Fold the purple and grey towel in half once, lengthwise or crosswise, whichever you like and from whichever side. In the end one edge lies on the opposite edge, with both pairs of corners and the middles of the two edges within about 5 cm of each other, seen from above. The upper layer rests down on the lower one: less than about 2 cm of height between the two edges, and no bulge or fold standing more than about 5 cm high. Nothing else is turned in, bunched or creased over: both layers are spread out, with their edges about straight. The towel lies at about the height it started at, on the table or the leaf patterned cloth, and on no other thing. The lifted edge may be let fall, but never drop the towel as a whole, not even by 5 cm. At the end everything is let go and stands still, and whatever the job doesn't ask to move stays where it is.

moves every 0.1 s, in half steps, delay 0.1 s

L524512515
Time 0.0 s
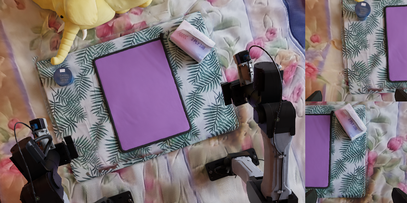C584 R567751289483587547595501532092 L430753243487589544596499529092

L547524529
L542522524
L543518522503492501491
L547518529505490503491
L562524535506490500500
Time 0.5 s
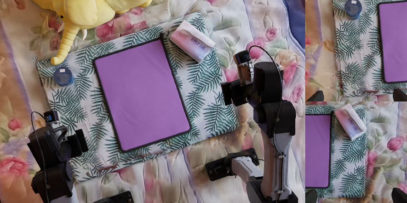C584 R567751289483587547595501532092 L439759248489590543597500525086

L538516519504488501500
L536516520504486501495
L543518528505488503495
L558526536504490501500
L535520524502488499500
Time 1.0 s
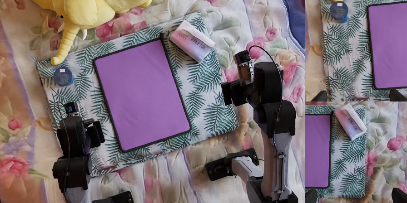C584 R567751289483587547595501532092 L451764255489589544597500524079

L534526527500488500495
L543530535503488501495
L558538542502492499500
L536530528500490500500
L536530528500488500494
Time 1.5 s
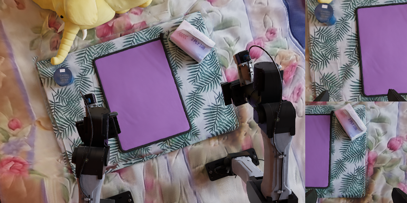C584 R567751289483587547595501532092 L462769262489589545597500525075

L545530534503490501494
L558538542503492501500
L538530528501492502500
L536530528501490502495
L543528535503490501495
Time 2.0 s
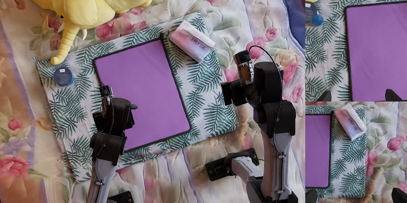C584 R567751289483587547595501532092 L472775268488589544597500526068

L558536544503492501500
L540522533503492501500
L541512537506492500494
L549506547512492498494
L564516555512492498500
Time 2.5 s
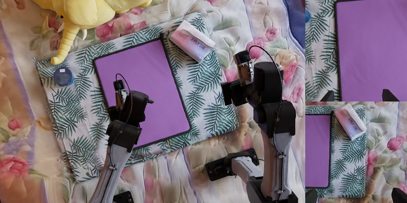C584 R567751289483587547595501532092 L482784273486590542596502527060

L544512538508492499500
L544512538508492499494
L549510547510492499494
L564518555510494499500
L546516540506494500500
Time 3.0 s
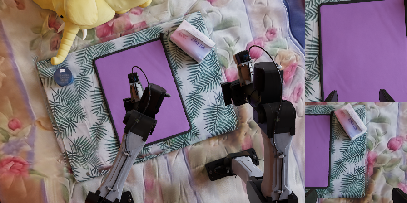C584 R567751289483587547595501532092 L493790280486589543596502528053

L546516540508494499493
L551512547510494499493
L563522553510494499500
L546518540508494499500
L546520538508494499493
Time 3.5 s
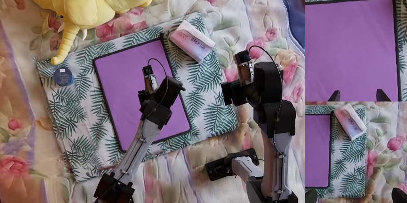C584 R567751289483587547595501532092 L503797287485589542596503528047

L552518544510494499493
L565528553510494499500
L548522537506494498500
L543526536506494498500
L547526542508494499500
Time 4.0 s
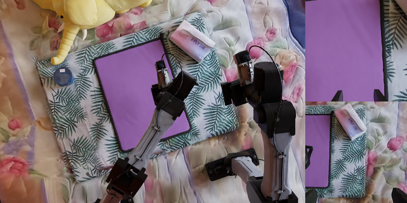C584 R567751289483587547595501532092 L513804293485589543596503529040

L554534544508494499500
L545534528504496501500
L532532521504496501500
L524524522506494500500
L522520522508494499500
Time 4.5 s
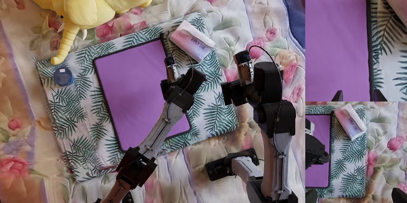C584 R567751289483587547595501532092 L521812298484589543596502530040

L521522520508496499500
L519518519506496500500
L516512518506496500500
L516510518506496500500
L515510514506496500500
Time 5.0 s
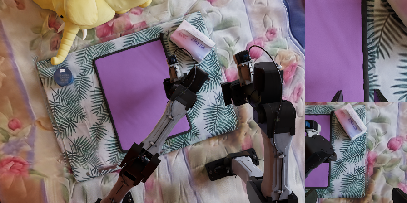C584 R567751289483587547595501532092 L523817301484588544595502530040

L515512514506496500500
L515512514506498500500
L513506515508498499500
L511500513508498499500
L510498511506498500500
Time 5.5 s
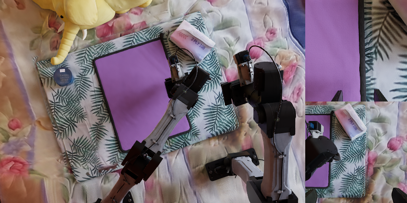C584 R567751289483587547595501532092 L525819301484588544595502531040

L507498508
L507498508
L506498506
L504498507
L504498505
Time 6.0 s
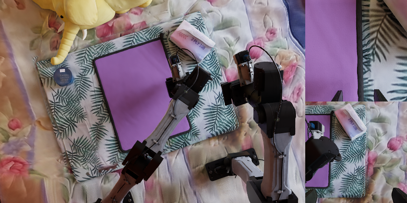C584 R567751289483587547595501532092 L525819302483587546595502531040

hold
hold
hold
hold
L504518494
L506530492500498500500
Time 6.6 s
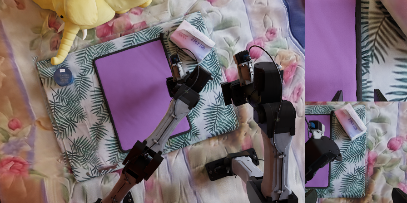C584 R567751289483587547595501532092 L526819303483587547595501532040

L505542484
L498550475493498504500
L493546479493498504500
L490540482493498504500
L489536485493498504500
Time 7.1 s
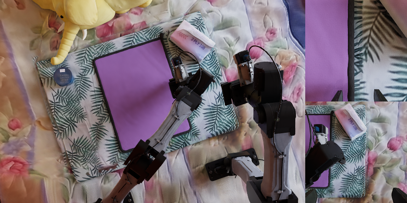C584 R567751289483587547595501532092 L529823303485586549595499532040

L489538485493498504500
L489538485493500504500
L489536485494500506500
L489534485494500506500
L489530487495500504460
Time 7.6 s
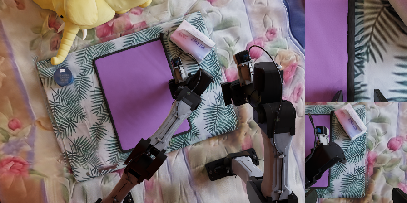C584 R567751289483587547595501532092 L529826303484586548594499533040

L489526485493500504460
L490526482491500505486
L489526480490500503493
L490526482490500503493
L489526480490500503493
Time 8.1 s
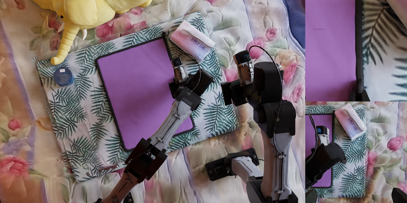C584 R567751289483587547595501532092 L528826303484585549594499533009

L490524482490500503493
L490524482492500502493
L493522483492502502493
L493520485492502502493
L494518487492500501493
L494518487492502501493
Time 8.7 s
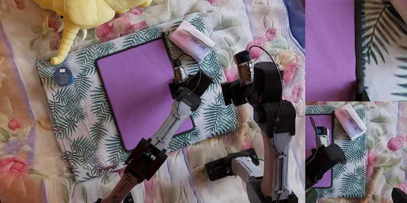C584 R567751289483587547595501532092 L528827303483585550594499533008

L494518487492502501493
L494516487492500501493
L496516489492500501493
L494516489492502501493
L494516489492500501493
L494516489492500502493
L496516489494502500493
L497514490494502500493
L496516489492502502493
L497516490494502502493
